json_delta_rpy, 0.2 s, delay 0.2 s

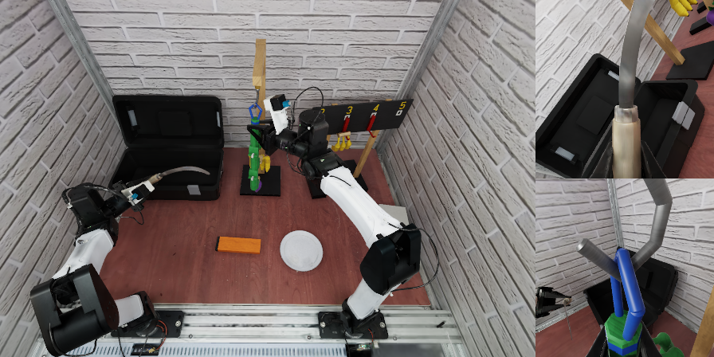R 425 -5 421, 55 83 -5, 83 -55 -13, 23. L 360 322 248, 83 -55 -12, -45 -51 -73, 22. Camera -140 -39 904, 62 -1 -79, 0 -100 1

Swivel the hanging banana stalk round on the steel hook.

{"right": {"position": {"x": 1.4, "y": 1.6, "z": -0.3}, "rotation": {"roll": -0.3, "pitch": 0.0, "yaw": -12.4}, "grip": 0.20}, "left": {"grip": 0.00}}
